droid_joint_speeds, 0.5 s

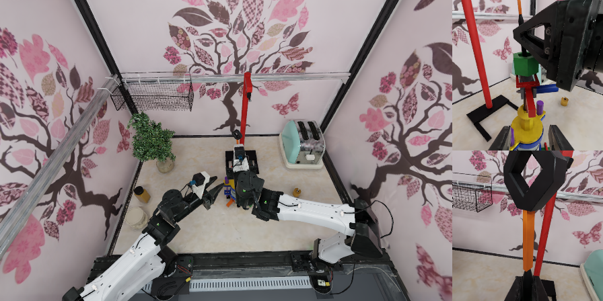R joints 67 89 69 21 64 -6, 299 10 371, 100 4 2, 4 -100 9, 7. L joints -36 39 28 9 14 0, 222 91 297, 64 -77 -3, -77 -64 -1, 34. Camera -127 63 894, 65 -1 -76, -3 -100 -1

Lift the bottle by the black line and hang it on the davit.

[0.00, 0.01, 0.02, -0.07, -0.02, 0.02, 1.00, 0.00, 0.00, 0.00, 0.00, 0.00, 0.00, 0.60]
